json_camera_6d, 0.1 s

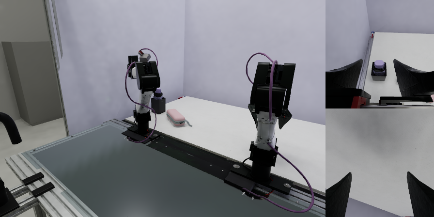R 464 80 895, 11 69 71, -99 13 2, 93. L -64 -211 1330, 61 -22 76, 79 19 -58, 80. Camera 511, 0 -94 -34
{"right": {"position": [0.464, 0.080, 0.895], "rotation": [0.075, 0.711, -0.699, -0.992, 0.127, 0.023], "gripper": 0.093}, "left": {"position": [-0.064, -0.211, 1.330], "rotation": [0.018, -0.957, -0.288, 0.794, 0.189, -0.578], "gripper": 0.080}}

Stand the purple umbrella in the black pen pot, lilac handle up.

{"done": true}
